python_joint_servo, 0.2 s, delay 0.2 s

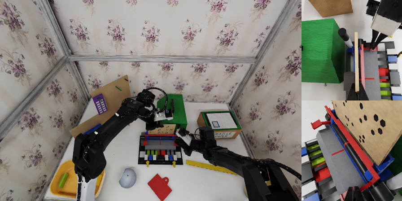R joints 13 94 41 12 -40 -31, 351 -108 98, 41 76 -50, 89 -46 2, 0. L joints -29 118 113 -57 30 53, 387 -16 203, 9 -64 -77, -99 -3 -10, 3. Camera -55 17 851, 69 4 -72, 5 -100 -1
right.servo_j([0.224, 1.649, 0.716, 0.205, -0.693, -0.536])
right.gripper.move(0.000)
left.servo_j([-0.514, 2.055, 1.972, -1.002, 0.527, 0.922])
left.gripper.move(0.003)

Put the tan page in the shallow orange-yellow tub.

right.servo_j([0.223, 1.650, 0.713, 0.178, -0.680, -0.539])
left.servo_j([-0.527, 2.000, 1.989, -1.020, 0.496, 0.927])
left.gripper.move(0.000)
